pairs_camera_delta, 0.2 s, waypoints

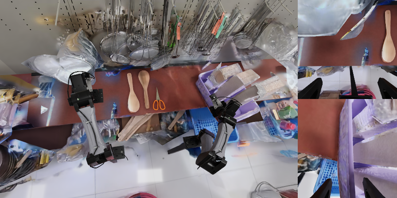R 446 40 1112, 5 -34 94, 86 -46 -21, 53. L -305 -17 865, -18 -8 98, 98 -8 17, 92. Camera 1121, 13 -39 -91

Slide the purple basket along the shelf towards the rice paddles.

R: position x=-1 y=-13 z=+16 rotation rx=+2.6 ry=+0.0 rz=-0.8 grip=-1
